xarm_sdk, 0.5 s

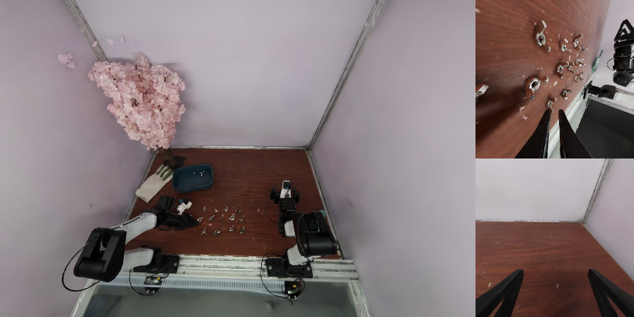R 363 -318 111, 97 -13 -22, -12 -99 7, 93. L 176 154 51, 6 -80 -60, 0 -60 80, 14. Camera -101 -86 930, 63 3 -77, 3 -100 -1
right.set_servo_cartesian([362.7, -318.0, 110.8, 161.8, -76.3, 10.8])
right.set_gripper_position(845)
left.set_servo_cartesian([175.7, 153.6, 50.6, 127.1, -2.1, 2.5])
left.set_gripper_position(127)

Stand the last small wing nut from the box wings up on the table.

right.set_servo_cartesian([362.7, -317.8, 110.8, 161.7, -76.4, 11.0])
left.set_servo_cartesian([233.8, 161.9, 107.7, 129.1, -12.4, 2.7])
left.set_gripper_position(128)
